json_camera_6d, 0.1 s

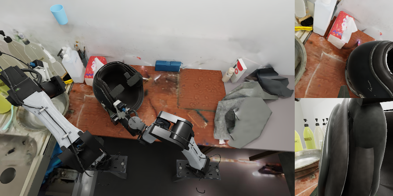R -182 36 826, -71 -66 24, 69 -59 42, 50. L -359 -58 703, 11 -29 95, 90 -39 -22, 0. Camera 890, 0 -50 -87
{"right": {"position": [-0.182, 0.036, 0.826], "rotation": [0.140, -0.460, -0.877, 0.691, -0.589, 0.420], "gripper": 0.050}, "left": {"position": [-0.359, -0.058, 0.703], "rotation": [-0.432, -0.874, -0.222, 0.896, -0.387, -0.220], "gripper": 0.000}}

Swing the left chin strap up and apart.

{"right": {"position": [-0.185, 0.043, 0.835], "rotation": [0.106, -0.439, -0.892, 0.698, -0.606, 0.382], "gripper": 0.062}, "left": {"position": [-0.359, -0.059, 0.703], "rotation": [-0.432, -0.874, -0.222, 0.896, -0.386, -0.220], "gripper": 0.000}}
